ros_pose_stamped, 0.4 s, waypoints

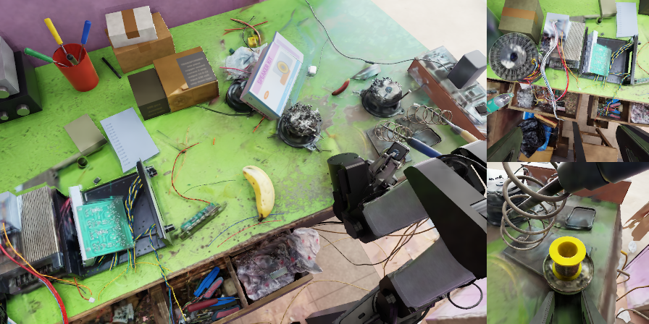R 214 -422 13, 18 -89 -41, -98 -22 3, 27. L 277 271 314, 51 0 -86, -2 -100 -1, 92. Camera 120 22 701, 37 -25 -89, -56 -83 0
right_pose: {position: {x: 0.2140, y: -0.4221, z: 0.0132}, orientation: {x: 0.661, y: -0.520, z: 0.413, w: 0.350}}
right_gripper: {position: 0.0271}
left_pose: {position: {x: 0.2770, y: 0.2711, z: 0.3144}, orientation: {x: -0.964, y: 0.012, z: -0.266, w: 0.003}}
left_gripper: {position: 0.0922}

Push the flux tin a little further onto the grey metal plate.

right_pose: {position: {x: 0.2187, y: -0.4232, z: 0.0155}, orientation: {x: 0.660, y: -0.520, z: 0.418, w: 0.346}}
right_gripper: {position: 0.0263}
left_pose: {position: {x: 0.2771, y: 0.2709, z: 0.3145}, orientation: {x: -0.964, y: 0.012, z: -0.266, w: 0.002}}
